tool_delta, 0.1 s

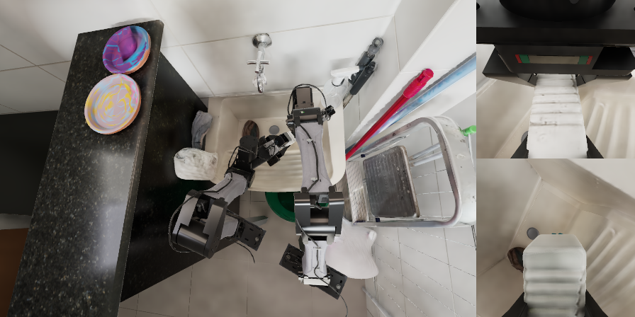R 42 797 284, -1 97 22, 48 20 -85, 38. L -18 798 247, 71 47 52, 50 19 -85, 38. Camera 876, -23 95 23, 97 23 0

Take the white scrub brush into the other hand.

R500500500500500500462 L500500500500500500462
